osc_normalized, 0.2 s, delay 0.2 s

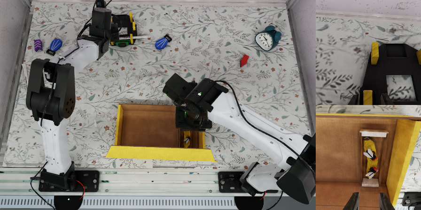R 171 -95 122, -5 1 -100, -2 -100 -1, 27. L 585 209 57, 76 6 -65, 8 -100 0, 24. Camera -6 11 867, 31 -1 -95, 1 -100 1

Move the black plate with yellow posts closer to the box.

[0.000, 0.000, 0.000, 0.000, 0.000, 0.000, 0.40, 0.000, -0.001, 0.000, -0.001, -0.001, -0.007, 0.64]
